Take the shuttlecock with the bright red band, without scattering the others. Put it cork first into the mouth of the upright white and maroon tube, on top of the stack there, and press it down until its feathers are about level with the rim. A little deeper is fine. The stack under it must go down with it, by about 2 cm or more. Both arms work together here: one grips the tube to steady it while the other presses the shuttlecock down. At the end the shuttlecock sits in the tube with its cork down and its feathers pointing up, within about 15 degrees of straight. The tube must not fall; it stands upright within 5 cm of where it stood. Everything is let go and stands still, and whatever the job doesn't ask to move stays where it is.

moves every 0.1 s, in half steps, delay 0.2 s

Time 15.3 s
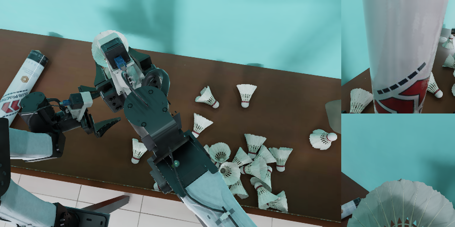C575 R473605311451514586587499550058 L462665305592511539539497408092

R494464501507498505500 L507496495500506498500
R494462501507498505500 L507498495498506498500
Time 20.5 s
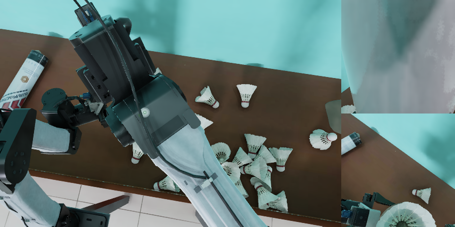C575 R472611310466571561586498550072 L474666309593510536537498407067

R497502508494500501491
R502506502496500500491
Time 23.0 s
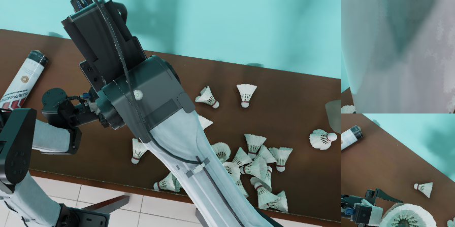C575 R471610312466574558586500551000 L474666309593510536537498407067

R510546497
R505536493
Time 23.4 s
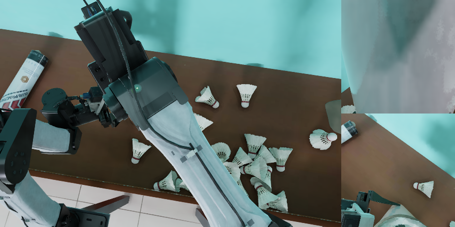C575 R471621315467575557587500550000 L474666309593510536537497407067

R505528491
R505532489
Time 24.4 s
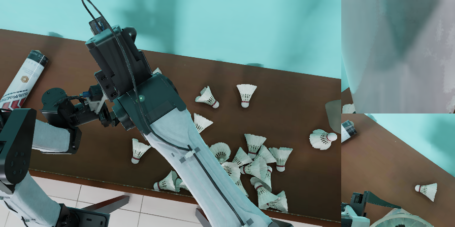C575 R471628315465573559587501550000 L473666310592511538538496408067

R505526489497498494500 L501500494
R505526489495498495500 L503500494
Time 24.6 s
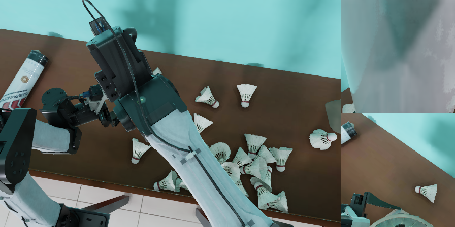C575 R471628315465573559587501550000 L473666310592511538538497408067

R507526489495498495500 L503500494
R505526489495498495500 L501500494
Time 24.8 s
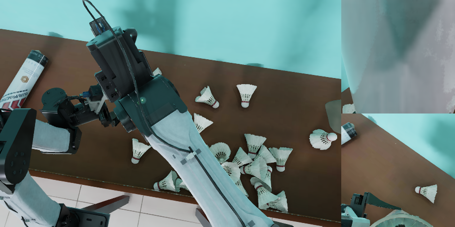C575 R471628315465572559587501550000 L473666310592511538538497408067

R505526489495498495500 L501500494
R507524489495498495500 L503500494
R507526489495498495500 L503500494
R505526489495498495500 L501500494
R507526489495498495500 L503500494
R507526489495498495500 L503500494
R505526489495498495500 L503500494
R505526489495498495500 L501500494
R505526489495498495500 L503500494
R507526489495498495500 L501500494
R507526489495498495500 L501500494
R505524489495498493500 L501500494
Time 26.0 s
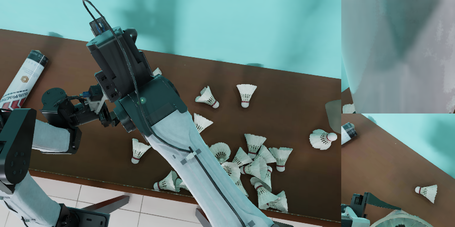C575 R471628315465572560587501550000 L474666310592511537538497408067

R505524489495498493500 L501500496
R505524491495498495500 L501500496
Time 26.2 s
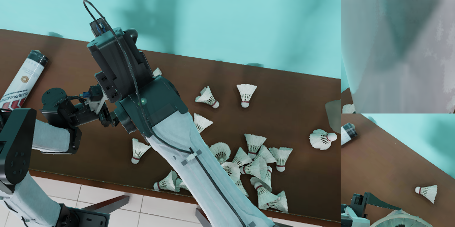C575 R471628315465572560587501550000 L474666310592511537538497407067

R505524491495498493500 L501500496
R505524489495498493500 L501500496
R505524491495498495500 L501500496
R505524491495498495500 L501500496
R505524489495498493500 L501500496
R505524491495498493500 L501500496
R508496485495498493500 L501500496
R511466478495498495500 L501500496
R510460483
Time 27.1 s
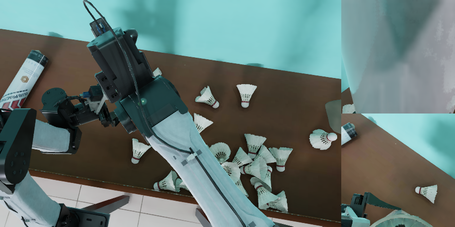C575 R472628314465573559587501550000 L474666310592511537537498407067

R506432485 L498500502496498499526
R509412479508498501500 L497502504494496499526
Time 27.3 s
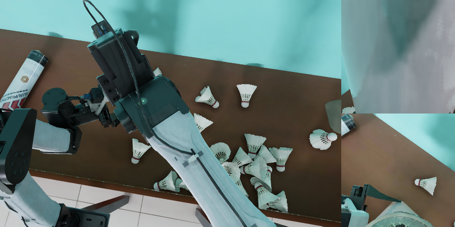C575 R473628312467577556587501550000 L474665309593510535535501406067

R506416483508498503500 L497504504494496499513
R513410474511498505540 L497504504494496499500
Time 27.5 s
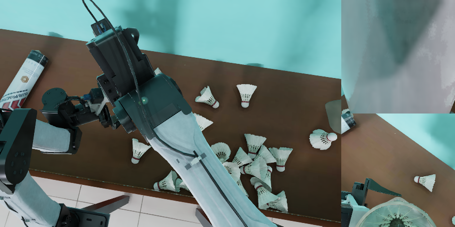C575 R475625310468578554587500550000 L474665308593510534535501406091

R523410459511498505540 L497504504492496499500
R520418463511498505540 L497506506492494499500
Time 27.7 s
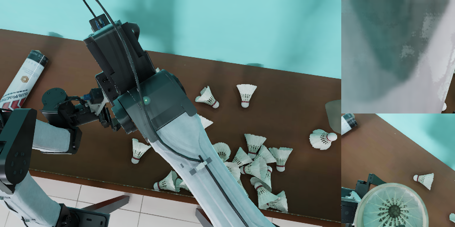C575 R475621309468578554587500550017 L474665308594509534534502406092

R518414466515500506540 L484504502492494499500
R518424466513500506540 L471502498492494499500
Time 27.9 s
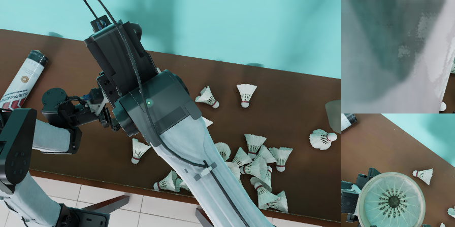C575 R477618306469579553587500550048 L474665308594509534534502406092

R515442472511500505524 L454498490492494499500
R508452481511500505508 L444496485494494499500
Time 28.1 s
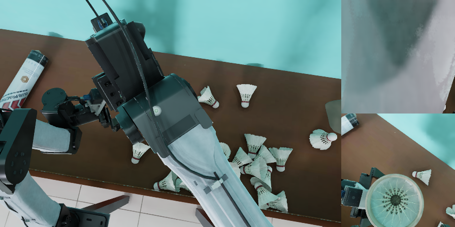C575 R479614305468578554587500550083 L474665308594509533533501406092

R504464487508500503500 L454496486496496499500
R503472490506500501500 L464498486
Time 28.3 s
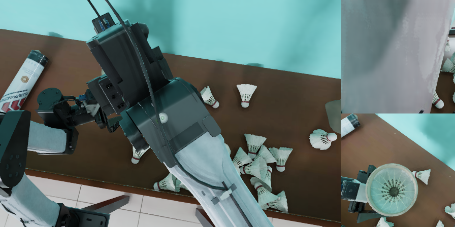C575 R479612304467577556587501550091 L470664307593509535535500406092

R503472490506500501500 L468502486494498501500
R503470490506500503500 L466502488496496500500
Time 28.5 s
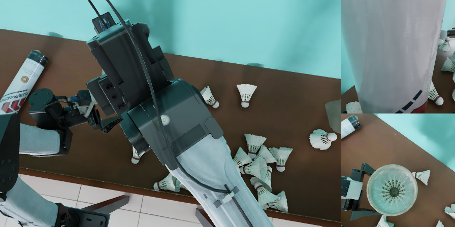C575 R479612304467577556587501550091 L467663306594509534534500406092

R503470490508500503500 L470498490
R503470490506500503500 L475502491
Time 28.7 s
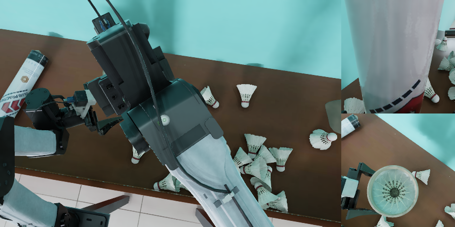C575 R479612303468577555587501550091 L465663305594509534534498406092

R503470490506500503500 L481504492496496500500
R503470490506500503500 L481504494496496500500
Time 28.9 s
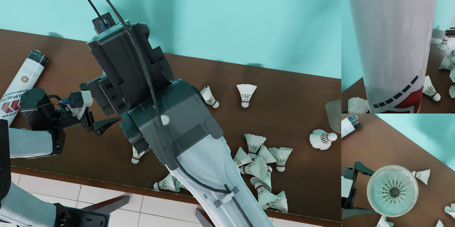C575 R479612303468577555587501550091 L463663304594509534534500406092

R503470490508500503500 L479502495496496500500
R503470490508500503500 L475502497496494500500
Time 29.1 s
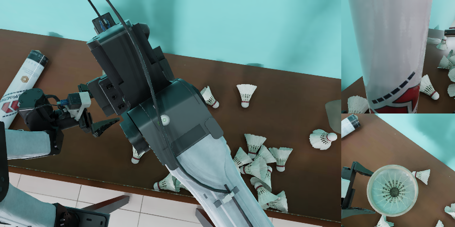C575 R479612303468577555587501550091 L462663304594509533534500406092

R503470490506500503500 L478498501
R503470490506500503500 L484498504
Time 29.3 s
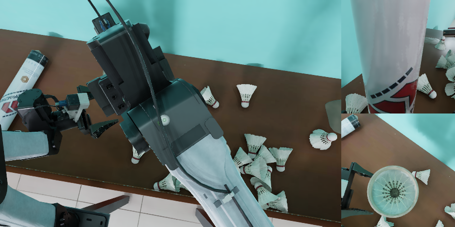C575 R479612303468577555587501550091 L461663303594509534534498406092

R503470490506500503500 L489500505
R503470490506500503500 L491502507
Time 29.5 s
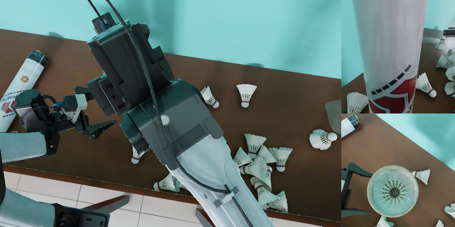C575 R479612303468577555587501550091 L460663302594509534534500406092

R503470490508500503500 L491502507494496501500
R503470490506500503500 L489502507494496499500
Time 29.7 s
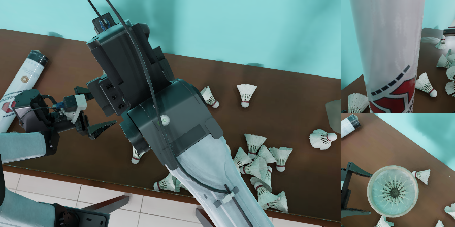C575 R479612303468577555587501550091 L460662302594509534534500406092

R503470490506500503500 L489500509
R503470490506500503500 L489498511498494500500
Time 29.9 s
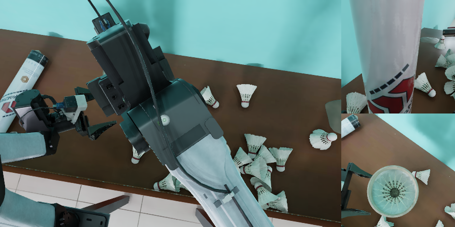C575 R479612303468577555587501550091 L461663301594509533533498406092

R503470490508500503500 L489502511496494500500
R503470490508500503500 L489504509494494501500
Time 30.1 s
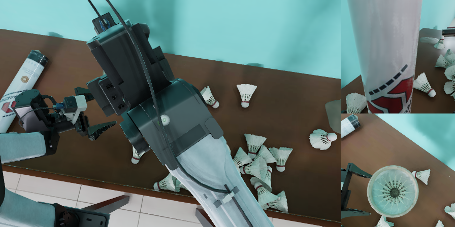C575 R479612303468577555587501550091 L461662302594509533533500406092

R503470490506500503500 L489504509494494501500
R503470490506500503500 L489502511494494501500
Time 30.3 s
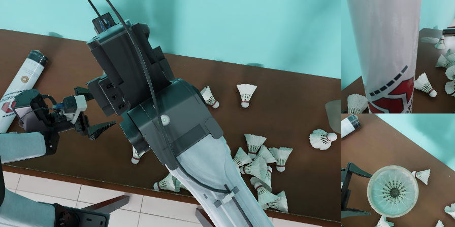C575 R479612303468577555587501550091 L461662302594509533533501406092

R503470490506500503500 L489502511494494501500
R503470490508500503500 L489502511494494501500
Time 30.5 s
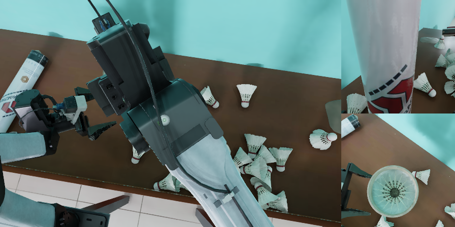C575 R479612303468577555587501550091 L461663302594509533533501406092

R503470490508500503500 L489500511496494500500
R503470490506500503500 L488500514496494500500
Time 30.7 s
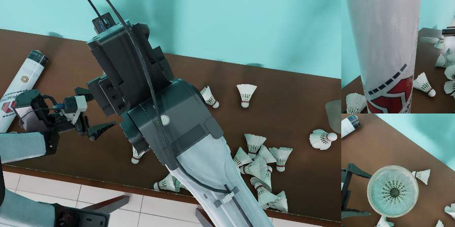C575 R479612303468577555587501550091 L461663301594509533533500406092

R503470490506500503500 L488500514496494500500
R503470490506500503500 L488500514496494500500
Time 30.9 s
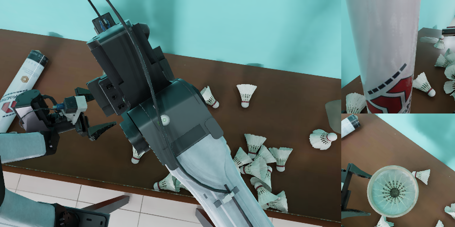C575 R479612303468577555587501550091 L461663301594509533533500406092

R503470490508500503500 L489500511494494501500
R503470490508500503500 L489500511494494499500
R503470490506500503500 L489500511496494500500
R503470490506500503500 L489500511494494499500
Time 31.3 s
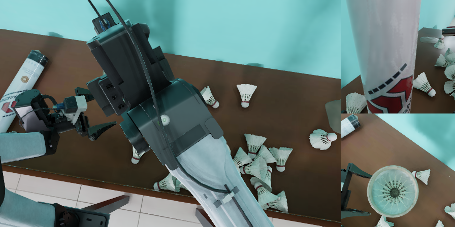C575 R479612303468577555587501550091 L461663301594509533533501406092

R503470490506500503500 L489502509492494499500
R503470490506500503500 L489504509492494499500
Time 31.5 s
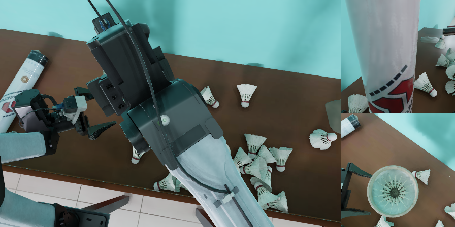C575 R479612303468577555587501550091 L461662302594509533533502406092

R503470490508500503500 L489504509490494499500
R503470490508500503500 L489504509490492499500
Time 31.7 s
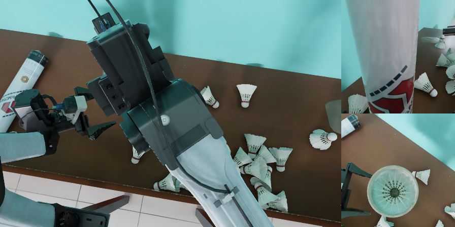C575 R479612303468577555587501550091 L461662302594509533533502406092

R503470490506500503500 L489502511492492499500
R503470490506500503500 L489502511492492499500
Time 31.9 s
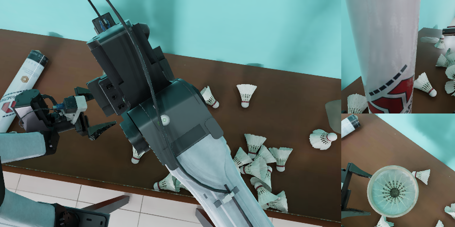C575 R479612303468577555587501550091 L461663302594509533533501406092

R503470490506500503500 L489506507488494498500
R503470490508500503500 L491508507488494498500
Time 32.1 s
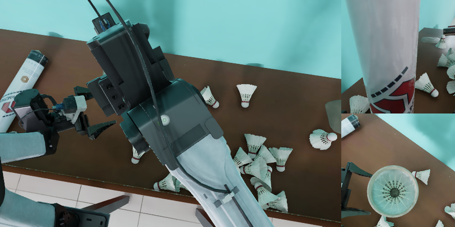C575 R479612303468577555587501550091 L460662302594508533533504406092

R503470490508500503500 L491508507488494500500
R503470490506500503500 L489508507488494500500
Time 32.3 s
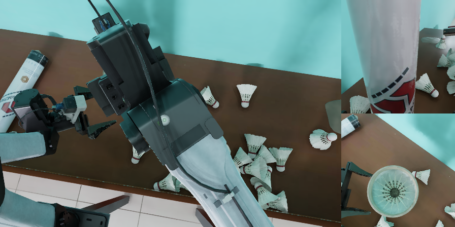C575 R479612303468577555587501550091 L460662302594508533533503406092

R503470490506500503500 L489506509490494499500
R503470490506500503500 L489500511496494500500
